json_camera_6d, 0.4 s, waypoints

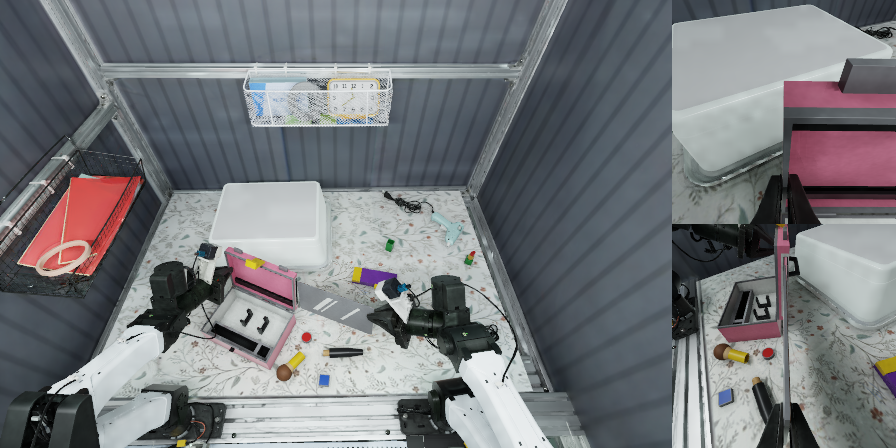R 86 213 739, -85 3 53, 41 -59 70, 3. L -291 125 855, 36 -34 87, 91 31 -27, 3. Camera 867, -1 -64 -77
{"right": {"position": [0.086, 0.213, 0.739], "rotation": [-0.332, -0.809, -0.485, 0.414, -0.587, 0.696], "gripper": 0.003}, "left": {"position": [-0.291, 0.125, 0.855], "rotation": [0.176, -0.890, -0.419, 0.914, 0.306, -0.265], "gripper": 0.003}}

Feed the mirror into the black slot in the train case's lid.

{"right": {"position": [0.084, 0.209, 0.739], "rotation": [-0.331, -0.808, -0.487, 0.416, -0.588, 0.694], "gripper": 0.000}, "left": {"position": [-0.291, 0.126, 0.855], "rotation": [0.175, -0.890, -0.421, 0.914, 0.306, -0.266], "gripper": 0.000}}
